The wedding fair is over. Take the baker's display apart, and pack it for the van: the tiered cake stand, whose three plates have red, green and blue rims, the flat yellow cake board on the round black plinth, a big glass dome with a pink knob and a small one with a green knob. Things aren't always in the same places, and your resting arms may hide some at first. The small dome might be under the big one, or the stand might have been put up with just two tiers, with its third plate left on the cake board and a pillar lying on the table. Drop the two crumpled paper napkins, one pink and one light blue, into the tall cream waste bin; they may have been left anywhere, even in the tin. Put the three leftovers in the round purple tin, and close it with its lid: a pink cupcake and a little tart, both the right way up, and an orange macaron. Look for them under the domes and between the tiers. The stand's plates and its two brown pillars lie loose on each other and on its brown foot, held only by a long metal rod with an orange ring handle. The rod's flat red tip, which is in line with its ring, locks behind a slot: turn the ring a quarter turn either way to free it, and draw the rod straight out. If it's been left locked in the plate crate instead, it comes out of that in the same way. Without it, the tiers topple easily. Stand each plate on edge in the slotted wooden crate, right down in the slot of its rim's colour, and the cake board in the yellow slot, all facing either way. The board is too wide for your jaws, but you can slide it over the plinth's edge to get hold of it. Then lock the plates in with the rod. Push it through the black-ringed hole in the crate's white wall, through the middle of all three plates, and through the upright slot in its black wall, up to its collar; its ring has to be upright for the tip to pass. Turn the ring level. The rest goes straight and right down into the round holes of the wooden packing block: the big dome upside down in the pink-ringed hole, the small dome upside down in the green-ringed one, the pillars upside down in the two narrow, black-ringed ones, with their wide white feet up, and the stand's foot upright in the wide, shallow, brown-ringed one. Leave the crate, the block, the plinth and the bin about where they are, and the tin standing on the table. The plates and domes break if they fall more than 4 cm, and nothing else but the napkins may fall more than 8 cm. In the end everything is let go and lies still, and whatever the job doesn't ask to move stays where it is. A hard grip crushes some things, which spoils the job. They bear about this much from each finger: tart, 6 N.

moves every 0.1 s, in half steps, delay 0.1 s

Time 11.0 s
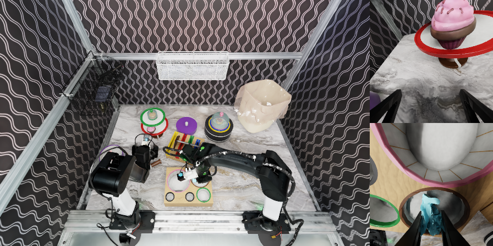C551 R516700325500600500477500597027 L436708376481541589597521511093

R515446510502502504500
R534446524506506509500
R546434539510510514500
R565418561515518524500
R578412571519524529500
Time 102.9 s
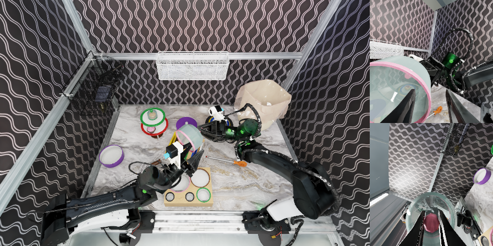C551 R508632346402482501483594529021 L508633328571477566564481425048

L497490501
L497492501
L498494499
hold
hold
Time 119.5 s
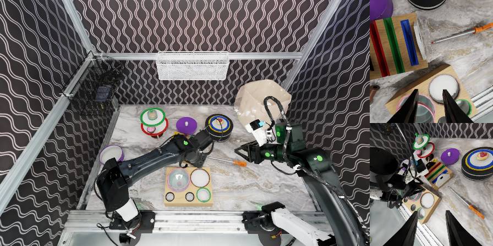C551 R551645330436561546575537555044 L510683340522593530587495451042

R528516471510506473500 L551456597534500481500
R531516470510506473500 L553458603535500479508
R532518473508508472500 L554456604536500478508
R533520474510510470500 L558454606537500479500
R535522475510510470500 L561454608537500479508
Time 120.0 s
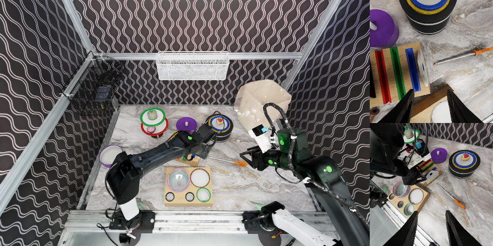C551 R556646326450566555582517555044 L517685356527587542587497451052

R538524477510512470500 L562452611538500477508
R540526478507514471500 L557452611538500477500
R529528485501512479500 L557452611538500477507
R521528490496510488500 L559450612538500477507
R515528495493508493500 L559448607537500479500
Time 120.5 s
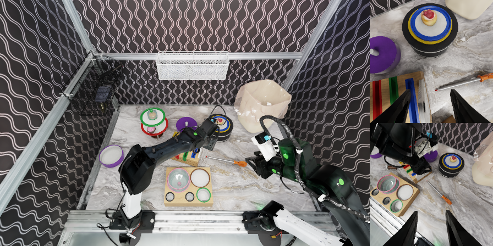C551 R561646323462566565586499552044 L526688373532578553587498451066

R504526493491504496500 L558450606536500478500
R501524491491500499500 L555450607536500478500
R498524492491500499500 L546450594534500481500
R497520491493498500500 L542450586531500482500
R498510492 L541448576528500482500
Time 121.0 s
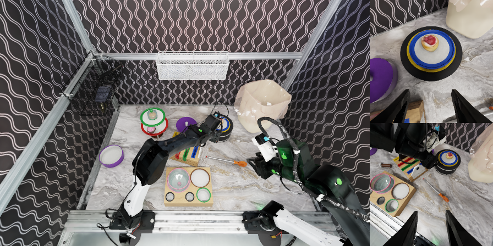C551 R562649323465569564587498550044 L534691388536570561587499451066

R497504493 L537446572528500482500
R496500495 L532446561524500485500
R497500498 L525448554521500485500
L523448548520500487500
L521448545520500487500
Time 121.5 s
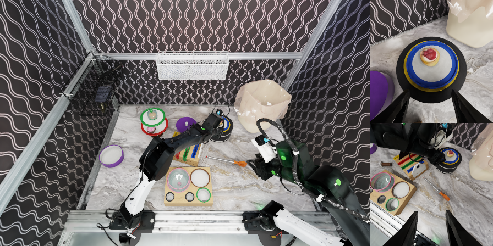C551 R562649322464569563587499550044 L538693395538566565587499451066

L521450542518500488500
L519450541518500488500
L518450542518500488500
L517450540518500488500
L515448536516500489500
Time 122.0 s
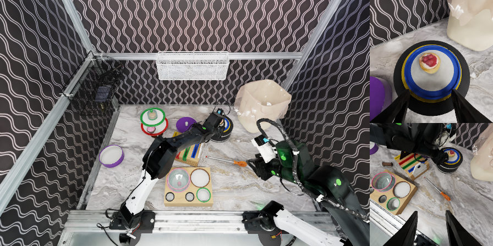C551 R562649322464569563586499550044 L540695398538565566587499451066

L514446530515500488500
L512444526515500488500
L510444525515500488500
L509446523515500488500
L509446523515500488500
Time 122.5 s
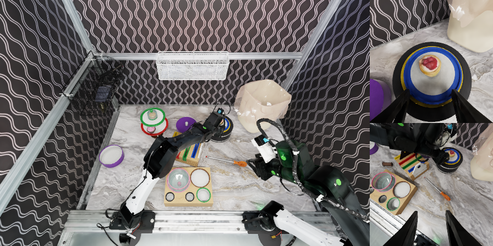C551 R562649322464569563586499550044 L540694399538564567587499451066

L508450522514500490500
L507458514510500492500
L505470508506500494500
L503484502
L501492498
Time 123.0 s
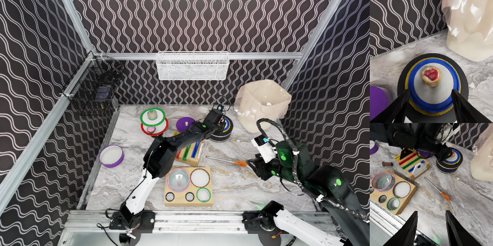C551 R562649322464569563586499550044 L542689403541559570587498451066

L499494497
L499494497
L499494497
L499494497
L499496497
L499496497
L499496497
L499496497
L499496497
L499496497
L503502502
L509506508
L518516521
L522530529
L518554524
L510586521492500509500
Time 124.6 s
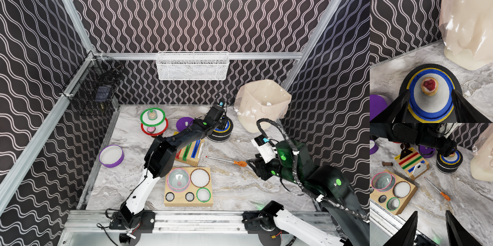C551 R562649322464569563586499550044 L545682406544552573587496451066

L507592519489500510500
L508580522492500509500
L506566520493500507500
L505562518493500507500
L504564517492502509500
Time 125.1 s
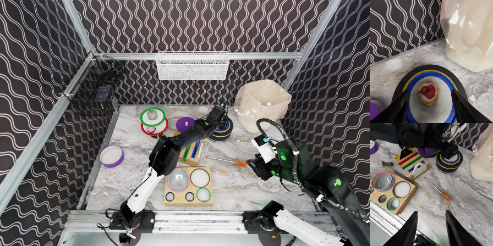C551 R562649322464569563586499550044 L547687409543553573587496451066

L505570515492502509500
L503574514489502510500
L502574508489502510500
L500568504489502510500
L497564501490502508491
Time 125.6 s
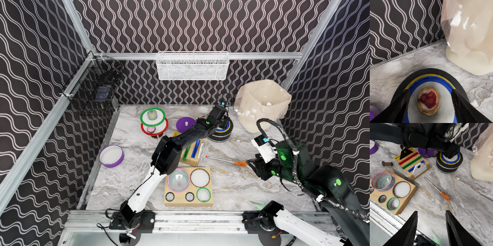C551 R562649322464569563586499550044 L548689412543554573587497451066

L497562501490502508491
L497560501492502509495
L497560501492500509500
L497556501493500507500
L497538501494500506500
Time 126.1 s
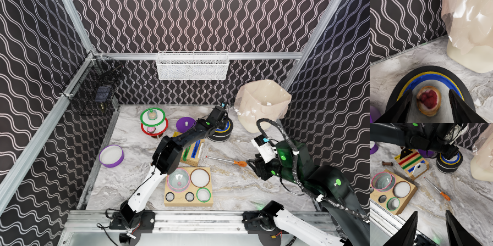C551 R562649322464569563586499550044 L548694412542557571587498451058

L498514499
hold
L502492501
L502492501
L502492501
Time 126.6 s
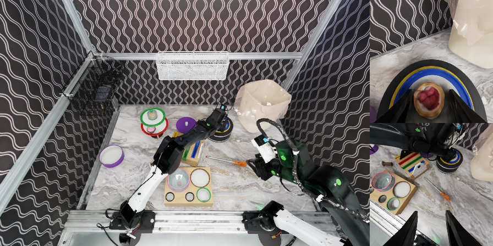C551 R562649322464569563586499550044 L548697411541558570587498451058

L500496500
hold
hold
L500500500500500500493
L500500500500500500493
hold
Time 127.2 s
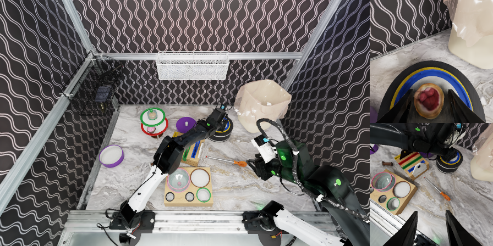C551 R562649322464569563586499550044 L548696412541558570587498451052

hold
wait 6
L500500500500500500491
L500498500500500500491
L500500500500500500495
hold
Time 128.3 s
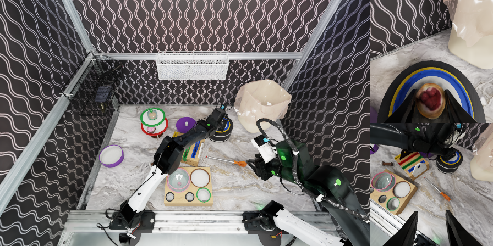C551 R562649322464569563586499551044 L548696412541558570587498451043

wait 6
L500498500500500500508
L500498500500500500508
L500500500500500500505
hold
hold
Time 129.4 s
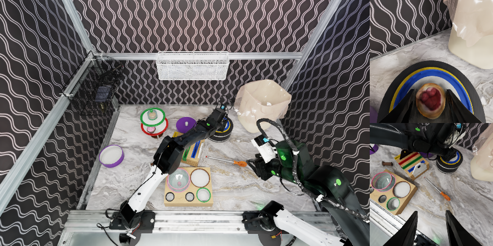C551 R562649322464569563586499551044 L548696412541558570587498451051

hold
hold
hold
L500498500500500500491
L500498500500500500491
L500498500500500500495
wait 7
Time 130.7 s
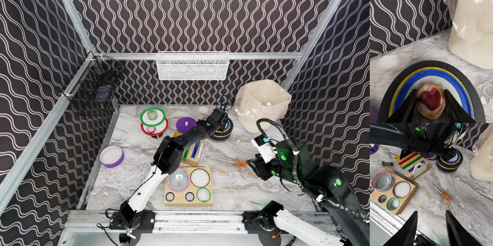C551 R562649322464569563586499551044 L548696412541558570587498451043

L500490500
L500482500
L500468500
L500460500
L498468499
L498484499
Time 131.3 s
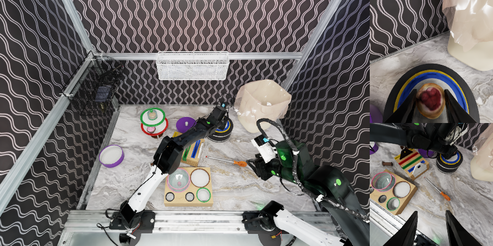C551 R562649322464569563586499551044 L548691412541557571587498451043

L497496498
L497496498
L498492499
L500490500
L500492500
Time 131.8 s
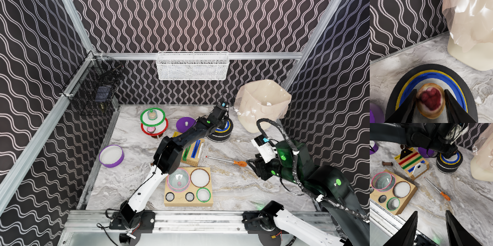C551 R562649322464569563586499551044 L548692412541559570587498451043

L500492500
L500490500
L500492500
L500492500
L500492500
L500492500
L500480500
L498472499
L488460492
L475454487498498499500
L459450476497496498500
L446450470496494500500
L437456464493490500500
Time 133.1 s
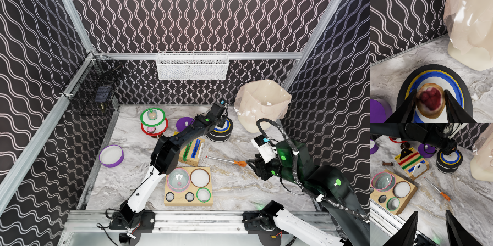C551 R562649322464569563586499551044 L543684409540559570587498452043

L433460464492488497500
L426472460491482499500
L417480459490478501500
L440490471492482502500
L440496475493478503500
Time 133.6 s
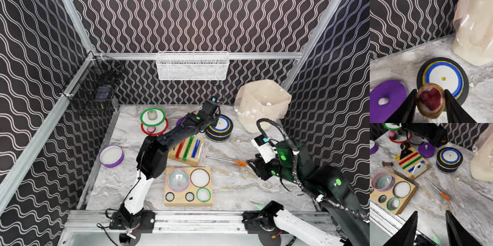C551 R562649322464569563586499551044 L530675402536561571591495458043

L435502475493476503500
L420508465490470505500
L411500464491466503500
L406494465493462503500
L402500463493460503500
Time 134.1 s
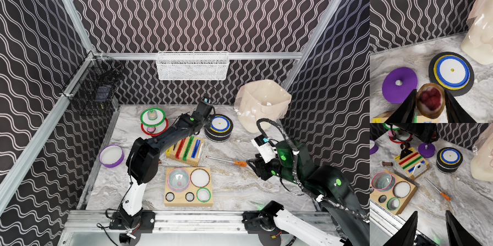C551 R562649322464569563586499551044 L518672396526563573596494471043

L401508462492458505500
L396516462491456506500
L395520461490454508500
L392522461490452508500
L415524469492460509500
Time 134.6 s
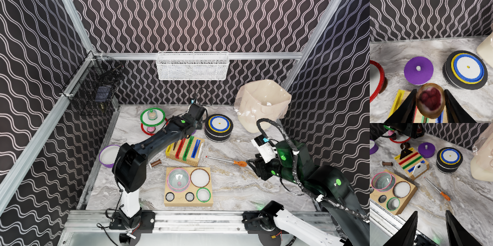C551 R562649322464569563586499551044 L502670390509565575600493494043

L414526468492460509500
L410530463491458511500
L416530465491462511500
L408528465492458512500
L403528462492456512500
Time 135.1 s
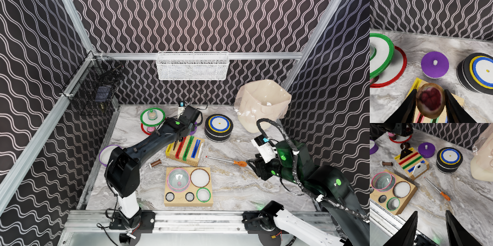C551 R562649322464569563586499551044 L490670386494567574599493514043

L410530463492460512500
L405532460492456512500
L398532458491454513500
L409532460491458513500
L403532459490456515500
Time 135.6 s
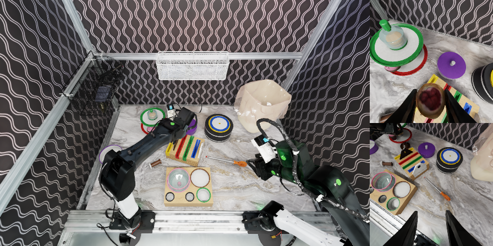C551 R562649322464569563586499551044 L476672381477569569593494537043

L399534454490454515500
L407532456492458516500
L400532452492456516500
L398532451492454516500
L406530454492458516500
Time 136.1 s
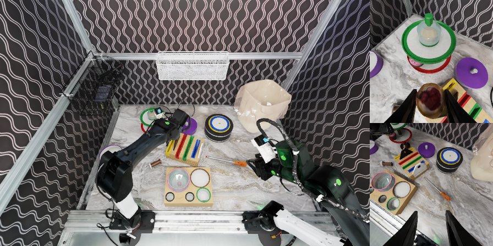C551 R562649322464569563586499551044 L463674377462570560582495558043

L403532452491456518500
L399532449488454518500
L409530453488460518500
L405532451488458518500
L403536447487456520500
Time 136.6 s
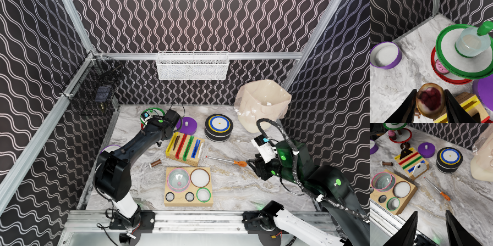C551 R562649322464569563586499551044 L449677373448571548565495576043

L411534450487462520500
L407536449485460519500
L405540448485458519500
L413536451483462520500
L411540450483462520500
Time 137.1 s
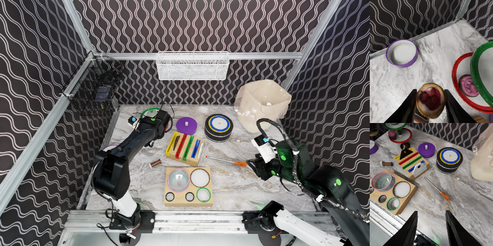C551 R562649322464569563586499551044 L433680369438571534543495590043

L409544449480460520500
L415546450478464519500
L414548449478462519500
L412548448476462518500
L418546450476466518500
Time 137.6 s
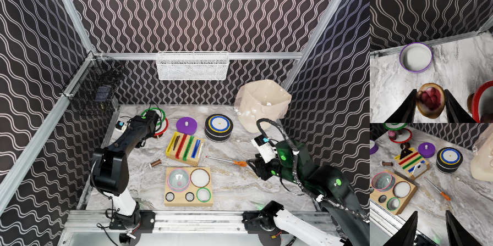C551 R562649322464569563586499551044 L419683366431570519520494598043

L415546450478466516500
L415546450478466516500
L419544452479468515500
L415548455477466514500
L414548459481468511500
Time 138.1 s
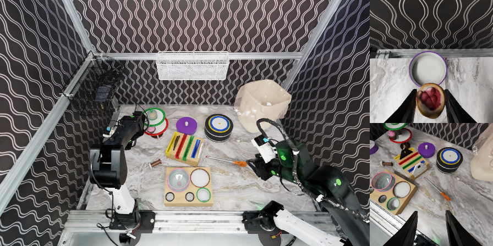C551 R562649322464569563586499551044 L403689362428570501497495600043

L425542466481472511500
L423538472484474511500
L428536479485478509500
L443530482485484509500
L447528483486488507500
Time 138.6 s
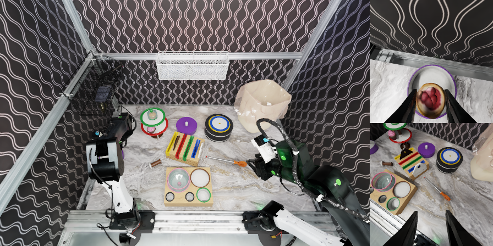C551 R562649322464569563586499551044 L388694360429569488478494597043

L455528485486492507500
L459526486484494506500
L464530486482496505500
L472532489481498504500
L480532487481500504500
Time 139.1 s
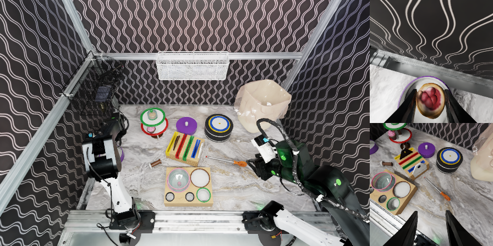C551 R562649322464569563586499551044 L381696361429569487473490596043

L486534484479500503500
L493536481478502505500
L495542478476502504500
L497546475476500504500
L498550470475500503500
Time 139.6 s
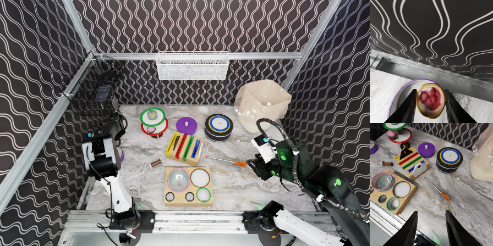C551 R562649322464569563586499551044 L379698364428569489473487596043

L499550464473500502500
L499544464473500502500
L499538464473500502500
L499536464473500502500
L501536462473498502500
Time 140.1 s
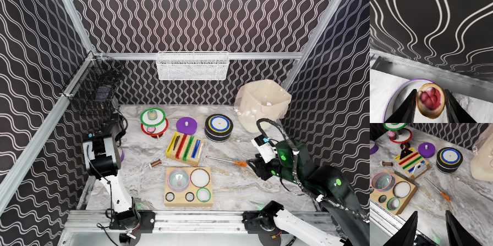C551 R562649322464569563586499551044 L379700364428569489474487596043

L501536462473498502500
L502530463475500503500
L501514472482500502500
L500498486491500503500
L499494494
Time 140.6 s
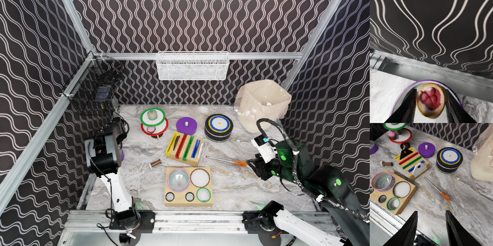C551 R562649322464569563586499551044 L379704359428567482473497596043

hold
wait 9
L502510504
L503520502
L504536500
L506548499
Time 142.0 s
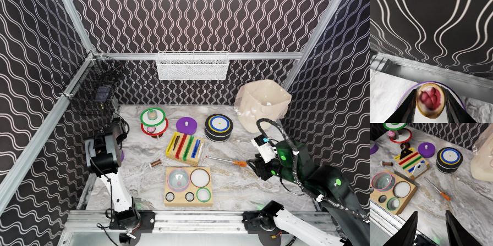C551 R562649322464569563586499551044 L379705359427566481473498596043

L506548499
L503542502
L504532505
L503528507
L504524505
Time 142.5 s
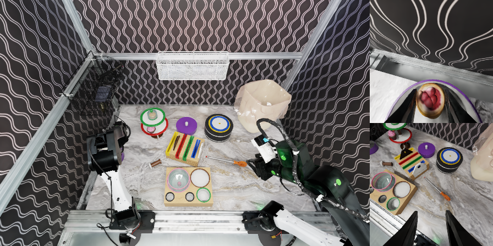C551 R562649322464569563586499551044 L379712358428566480473500596043

L504526505
L505526503
L505526503
L506522502
L505516503
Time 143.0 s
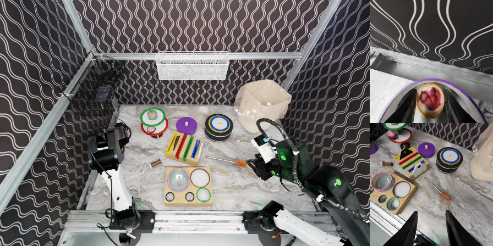C551 R562649322464569563586499551044 L379715358428566480473499596043

L504512500
L503510502
L504510500
L504510500
L504508500
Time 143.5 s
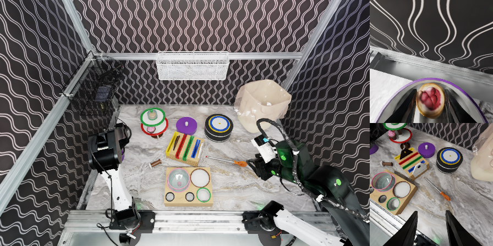C551 R562649322464569563586499551044 L379716358427566481473498596043

L504506500
hold
hold
hold
L500502500498500499509
